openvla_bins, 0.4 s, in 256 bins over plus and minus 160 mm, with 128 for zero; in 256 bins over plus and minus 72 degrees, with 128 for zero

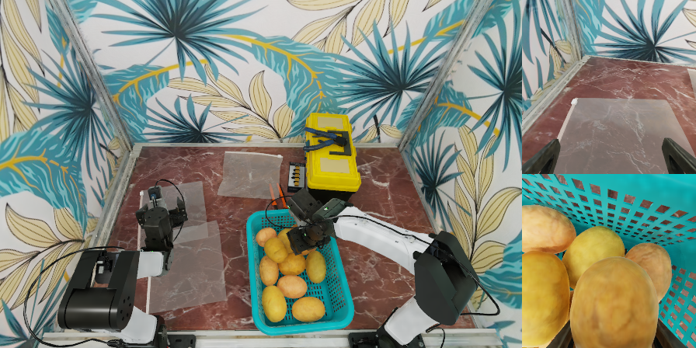R 125 210 870, -14 46 88, 93 -25 28, 61. L -314 95 921, -27 -53 81, 96 -19 19, 93. Camera 895, 2 -63 -78

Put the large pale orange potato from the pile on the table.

180 113 84 124 139 140 56 128 128 128 128 128 128 255
